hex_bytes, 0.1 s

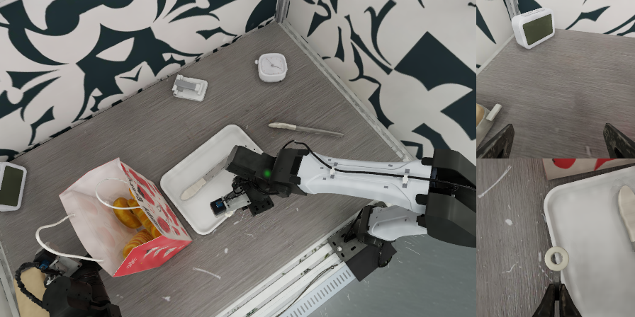R 1 684 98, -40 88 -24, -46 3 89, 6. L -417 688 -7, -63 43 65, 71 -3 71, 92. Camera 756, 0 95 32, 100 0 0

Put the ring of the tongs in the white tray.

79586A7CF78D7FE8CEFE2800800800800800800000
